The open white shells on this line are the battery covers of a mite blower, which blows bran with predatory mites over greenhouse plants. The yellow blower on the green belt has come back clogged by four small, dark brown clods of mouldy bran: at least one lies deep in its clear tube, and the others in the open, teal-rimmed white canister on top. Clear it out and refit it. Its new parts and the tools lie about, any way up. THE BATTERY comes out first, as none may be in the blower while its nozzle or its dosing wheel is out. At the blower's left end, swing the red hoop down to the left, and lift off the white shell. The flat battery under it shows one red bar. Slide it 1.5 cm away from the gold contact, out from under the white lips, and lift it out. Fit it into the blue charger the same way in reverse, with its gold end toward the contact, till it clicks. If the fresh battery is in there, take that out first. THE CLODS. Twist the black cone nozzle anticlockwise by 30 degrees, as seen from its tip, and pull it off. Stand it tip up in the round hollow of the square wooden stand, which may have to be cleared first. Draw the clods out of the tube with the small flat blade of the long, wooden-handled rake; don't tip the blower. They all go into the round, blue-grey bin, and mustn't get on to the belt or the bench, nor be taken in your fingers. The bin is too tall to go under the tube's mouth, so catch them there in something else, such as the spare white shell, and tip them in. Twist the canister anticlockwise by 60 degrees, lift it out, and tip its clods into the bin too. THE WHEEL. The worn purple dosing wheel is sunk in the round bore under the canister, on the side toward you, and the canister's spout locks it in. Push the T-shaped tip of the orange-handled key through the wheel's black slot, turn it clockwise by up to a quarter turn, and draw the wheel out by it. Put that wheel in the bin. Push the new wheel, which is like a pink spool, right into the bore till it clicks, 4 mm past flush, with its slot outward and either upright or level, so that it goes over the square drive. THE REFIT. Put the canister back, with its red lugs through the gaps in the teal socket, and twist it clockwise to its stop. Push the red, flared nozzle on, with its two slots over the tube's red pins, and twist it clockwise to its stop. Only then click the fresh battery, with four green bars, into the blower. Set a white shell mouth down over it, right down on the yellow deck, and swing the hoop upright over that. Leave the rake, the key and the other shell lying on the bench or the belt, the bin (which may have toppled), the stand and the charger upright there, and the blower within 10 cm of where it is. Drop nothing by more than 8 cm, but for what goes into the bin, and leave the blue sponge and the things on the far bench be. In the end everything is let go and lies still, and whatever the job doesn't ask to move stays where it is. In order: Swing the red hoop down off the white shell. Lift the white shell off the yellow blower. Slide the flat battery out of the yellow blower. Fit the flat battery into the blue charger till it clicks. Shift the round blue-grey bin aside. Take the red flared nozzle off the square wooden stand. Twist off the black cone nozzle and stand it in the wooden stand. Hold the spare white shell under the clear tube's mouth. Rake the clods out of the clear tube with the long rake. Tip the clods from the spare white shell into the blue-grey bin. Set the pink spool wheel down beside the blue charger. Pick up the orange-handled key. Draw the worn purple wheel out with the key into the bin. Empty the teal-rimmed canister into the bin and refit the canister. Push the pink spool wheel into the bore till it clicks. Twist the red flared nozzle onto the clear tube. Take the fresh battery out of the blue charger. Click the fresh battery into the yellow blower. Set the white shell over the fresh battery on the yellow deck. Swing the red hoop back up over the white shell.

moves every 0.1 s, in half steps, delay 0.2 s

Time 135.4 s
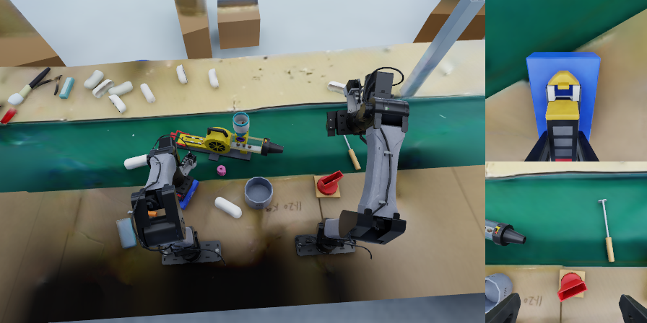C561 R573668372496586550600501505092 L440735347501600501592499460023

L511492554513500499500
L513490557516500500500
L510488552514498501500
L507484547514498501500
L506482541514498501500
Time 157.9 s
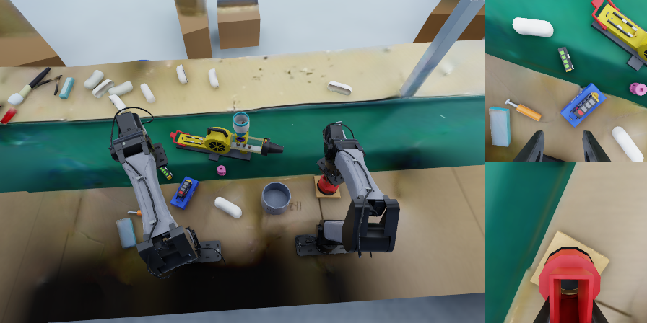C561 R577722355523596513550499413026 L426690352485593534592500539036

R458482651497408502490
R451494667500406504490
R449496675508406505490
R446494677510404505490
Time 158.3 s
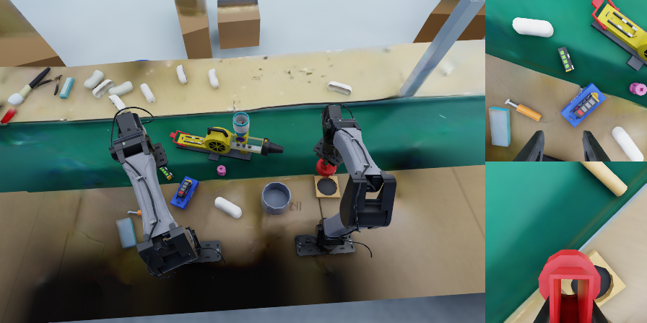C561 R575719373519597514577495436026 L426690352485593534592500539036

R446494670513404506490
R447496665516404507490
R455510639514418508490
R464522619513432506490
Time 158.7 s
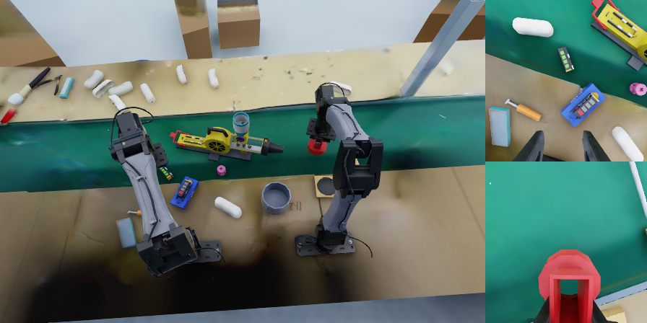C561 R570722395511598519595495469026 L426690352485593534592500539036

R475532583511456507490
R481534558511476507490
R484524535511486507490
R486520527510492505490
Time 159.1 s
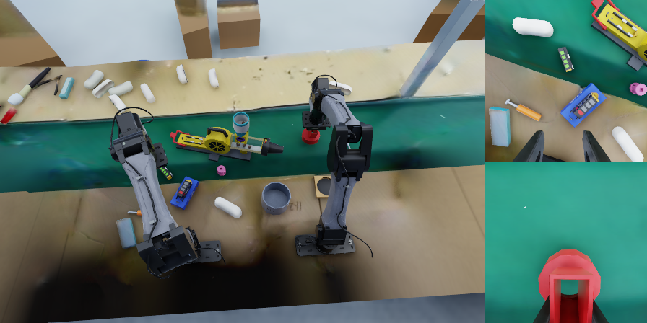C561 R566729412503598522600496501026 L426690352485593534592500539036

R487524517506492506490
R487526513504492507490
R488522512504494507490
R487516510501494506490
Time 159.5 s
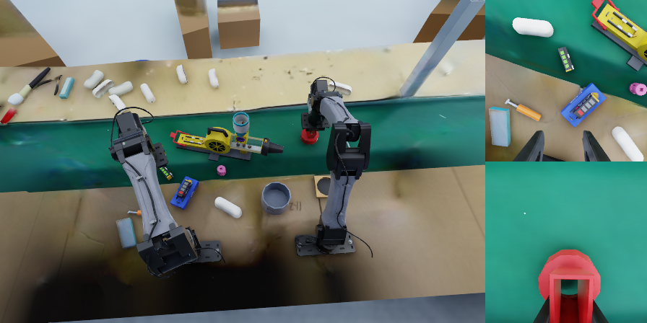C561 R566732414503597524600496503026 L426690352485593534592500539036

R487508513502494508490
R487506513504494507490
R487504513504494507514
R487504513504494507514
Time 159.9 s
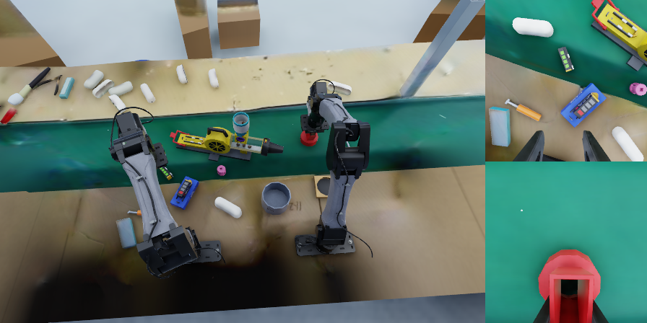C561 R566735414503597523600496503026 L426690352485593534592500539036

R487504513504494507512
R487504510501494506500
R491504508500496504500
R495502503
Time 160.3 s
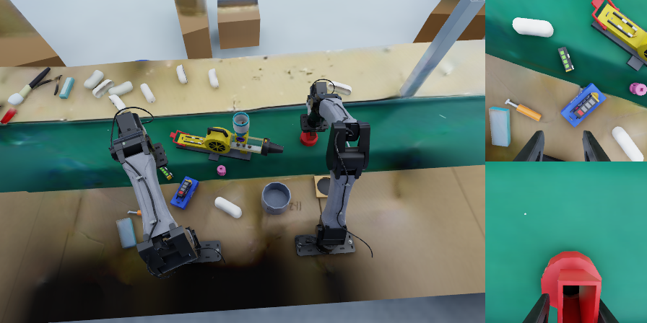C561 R565735414502597525600497504038 L426690352485593534592500539036

R498496504
R499492505
R500492504
R500492504
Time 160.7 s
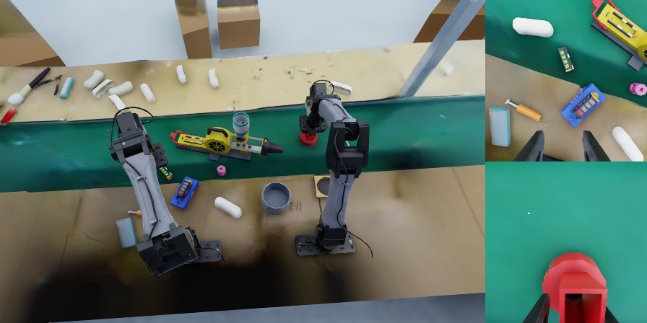C561 R564736415499597524600499505038 L426690352485593534592500539036

R500492504
R500492504
R502494503
hold
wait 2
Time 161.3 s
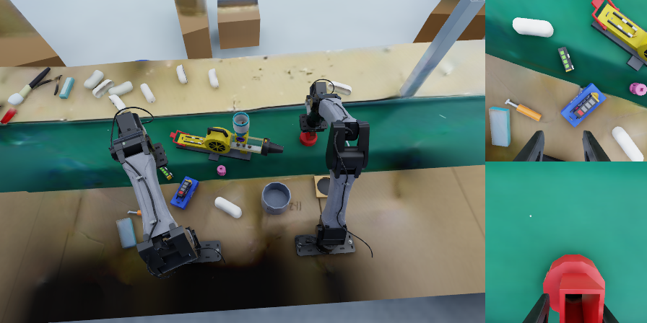C561 R564735415499597525600500505038 L426690352485593534592500539036

R500488493497500499517
R500478484496500500517
R501466478495500499514
R501458471493500500506
R500444469
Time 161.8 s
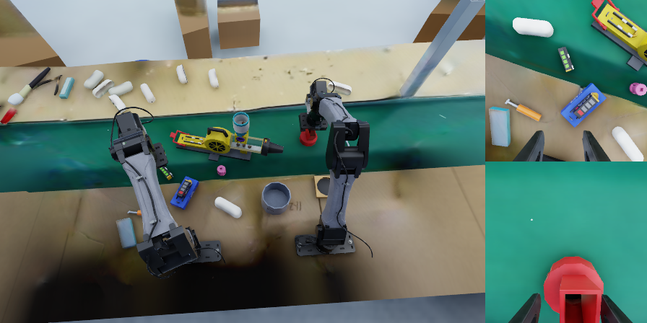C561 R564734416499597525600500505056 L426690352485593534592500539036

R501430471497498499500
R494418478504490502500
R490410483509482504500
R476416484518460510500
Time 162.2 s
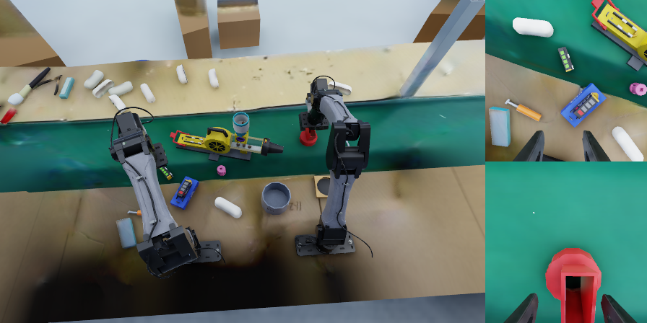C561 R564731414499597523600500506060 L426690352485593534592500539036

R466428483524440516500
R454444467526426520500
R446464453525420522500
R436478448528416523500
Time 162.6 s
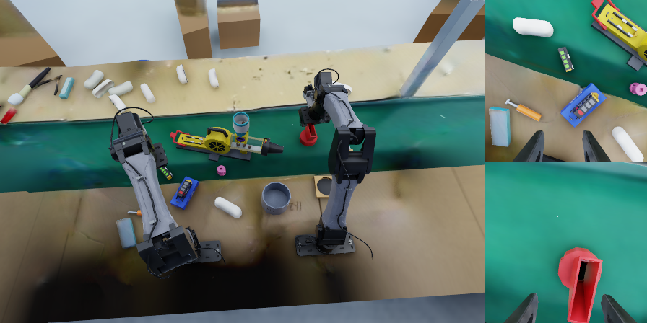C561 R561720414489595529597503525060 L426690352485593534592500539036

R428480450532414525500
R424482448535414528500
R424478448538416528500
R427480444541418529500
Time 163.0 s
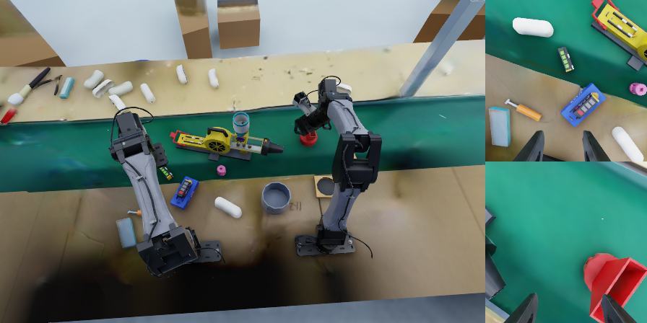C561 R552720406467590528579510561060 L426690352485593534592500539036

R429482440544420530500
R431488436541426529500
R435492434538432528500
R448494445528448523500
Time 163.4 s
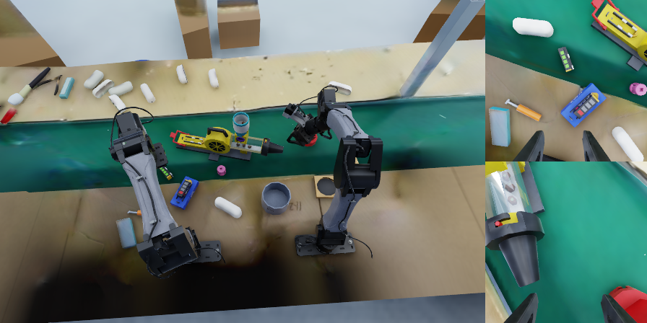C561 R542721397445581523548508587060 L426690352485593534592500539036

R459496452518464517500
R472490465511478514500
R479490473506486510500
R484488477503492510500
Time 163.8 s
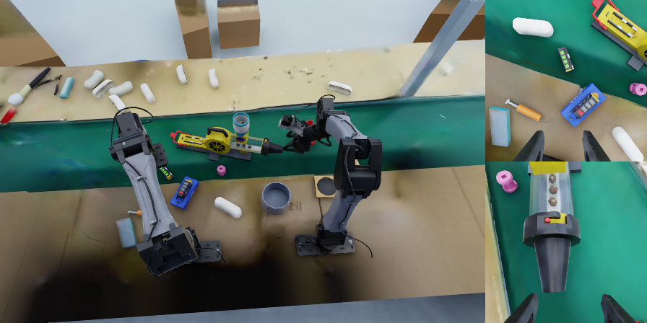C561 R537723391434573517527501596060 L426690352485593534592500539036

R487488478502494508500
R487490478501496506500
R487490478500496507500
R490490483501496506500
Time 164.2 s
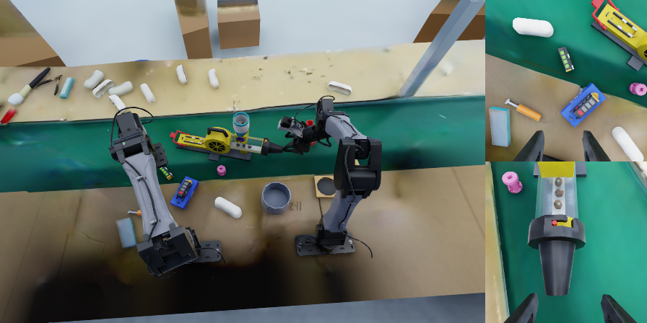C561 R536722391433572517524500597060 L426689352485593534592500539036

R492490491
R496494493
R498498497
hold
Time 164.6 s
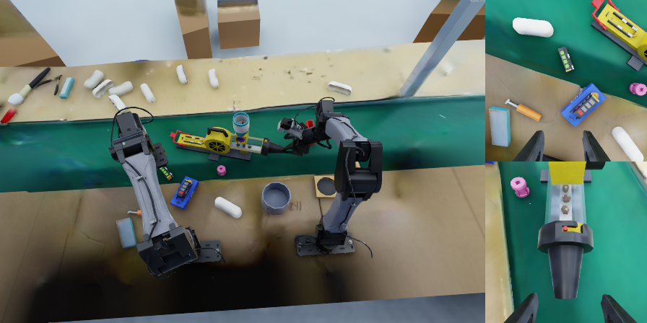C561 R535721389431570516522499598060 L426689352485593534592500539036

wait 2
R489510509503502501500
R477518521508504505500
R465534523506504506500
R462544525505504504500
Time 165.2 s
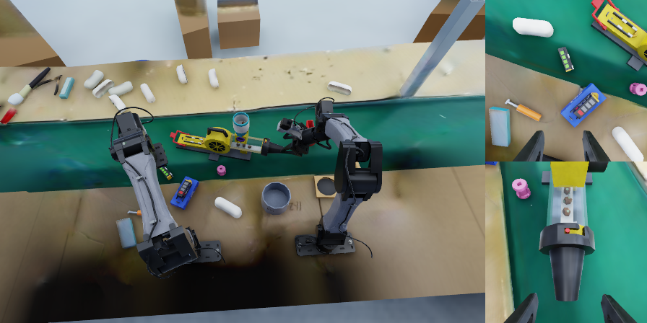C561 R534722388430570516521499598060 L426689352485593534592500539036

R465550516498504504500
R471560506491502501500
R484554505488504500500
R493540509490504499500
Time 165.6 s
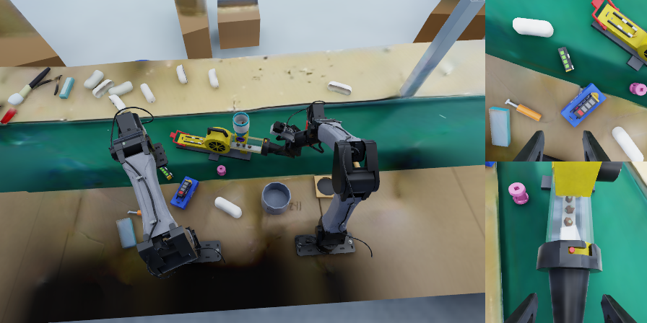C561 R527725389428568518520495598060 L426689352485593534592500539036

R502528511493506500500
R503524510495506499500
R502526508493504500500
R503526505493504500500
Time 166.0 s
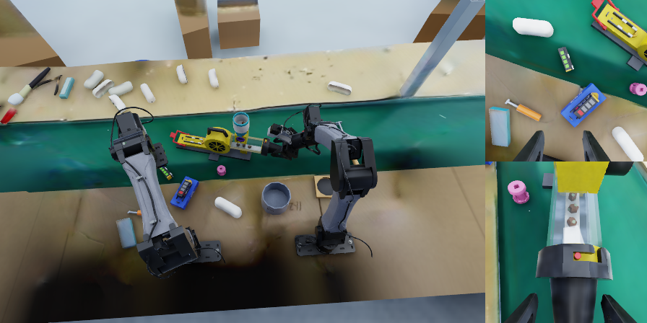C561 R526728389428567517520497598060 L426689352485593534592500539036

R502524503493504500500
R502512503
R504504502
R503504501
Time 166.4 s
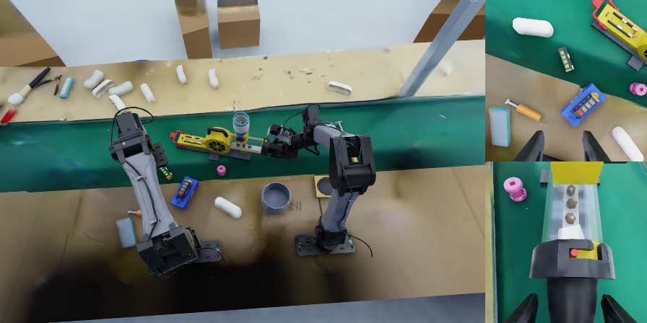C561 R526731389428568516521499598060 L426689352485593534592500539036

R503504501
hold
hold
hold
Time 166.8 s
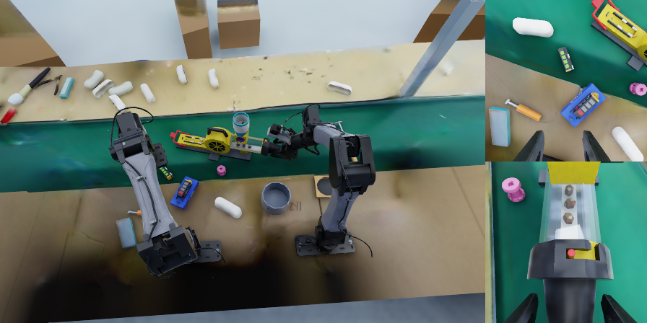C561 R525731390428568516521500598060 L426689352485593534592500539036

hold
hold
R502500499499500498460
R502500499499500498460
R502500499499500498460
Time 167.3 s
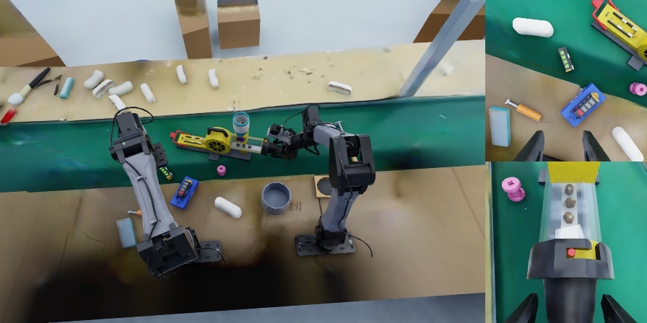C561 R525731390428568516521500598060 L426689352485593534592500539036

R502500499499500498460
R502500499499500498460
hold
hold
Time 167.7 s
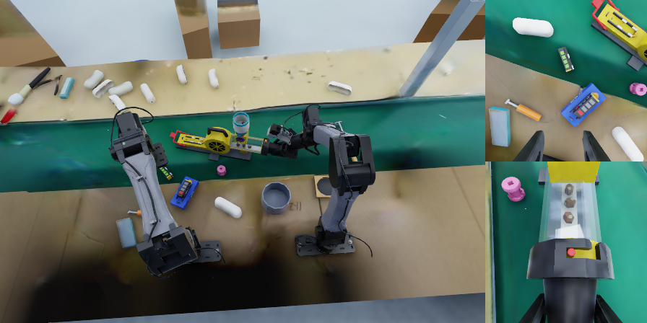C561 R526731390428568516521500598042 L426689352485593534592500539036

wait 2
R501494518520502495490
R503490533540504492490
R505486532554504489490
R506482536563504485490
R505478535567506483490
R505476535568506485490
R505474532568506485490
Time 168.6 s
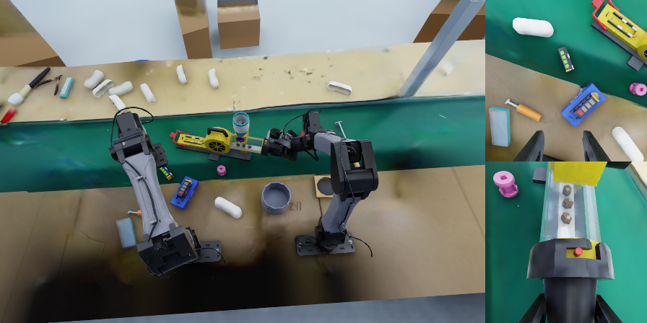C561 R526731390430566527522483596042 L426689352485593534592500539036

R504474530568506485490
R503484517555504486490
R501496502541504487490
R501496502529502490490
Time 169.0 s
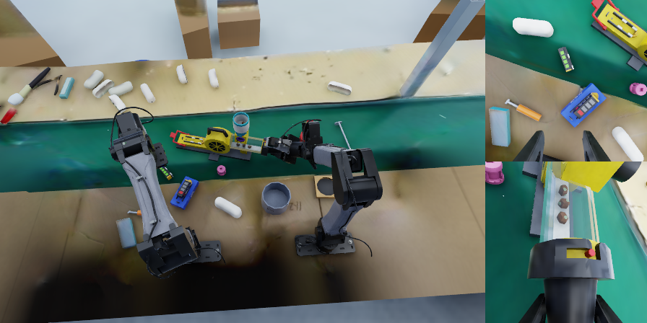C561 R526731390433561542521462590043 L426689352485593534592500539036

R501496502518502491490
R501496502512502493490
R501496502510502494490
R503496501510502494490
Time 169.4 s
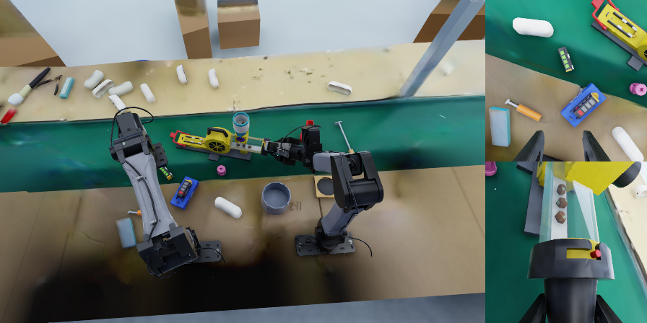C561 R526731390435557550521450584043 L426689352485593534592500539036

R501496502510502494490
R501496502510502494490
R501496502512502493490
R507496500510502494490
R513496499510502494490
R513496499509502492490
R518496499509500492490
R520498495509500492490
R523498496511500491490
R529498494511500491490
R535498493511500491490
R500500500500500500490
R500500500
hold
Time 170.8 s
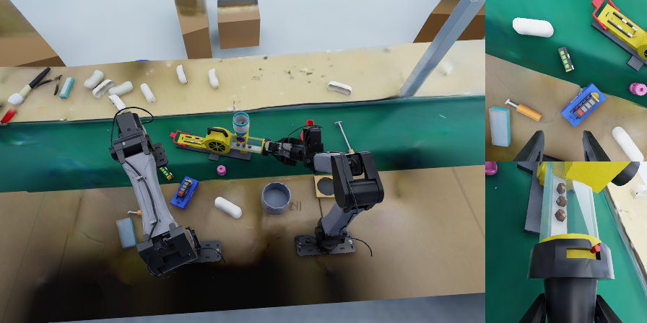C561 R526731390434556550521450584043 L426689352485593534592500539036

R504500502
R508500502
R514500501
R513500499
R517500497
R523500496
R521500497
R523500496
